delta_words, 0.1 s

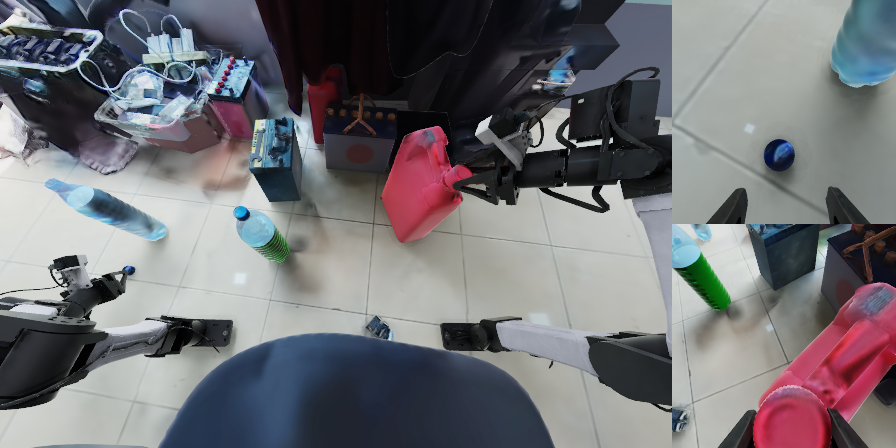R 252 374 257, -68 65 35, 50 5 87, 47. L -660 658 104, -22 72 66, 94 -2 33, 54. Camera 725, -1 92 38, 100 1 0

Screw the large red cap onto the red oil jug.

R left 2 down 9 away 12 tipaway 2 cw 2 tipright 1 close 2 L right 0 close 1
